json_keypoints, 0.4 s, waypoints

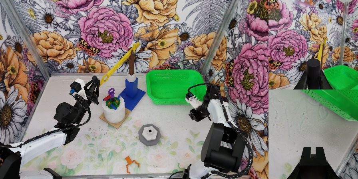R 323 -395 103, 33 5 -94, 47 -88 12, 36. L 358 111 342, 83 -44 35, -48 -87 4, 20. Camera -145 -50 876, 65 -1 -76, -2 -100 0
{"right": {"points": [284.0, -401.0, 215.8, 310.2, -370.8, 99.2, 336.5, -419.8, 105.9]}, "left": {"points": [258.2, 163.4, 300.8, 347.9, 92.9, 343.2, 367.4, 128.3, 341.4]}}

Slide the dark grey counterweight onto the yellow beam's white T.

{"right": {"points": [283.1, -380.3, 245.8, 345.6, -361.9, 144.5, 357.5, -376.5, 151.2]}, "left": {"points": [285.5, 186.9, 302.0, 388.1, 138.9, 342.8, 395.7, 157.2, 340.4]}}
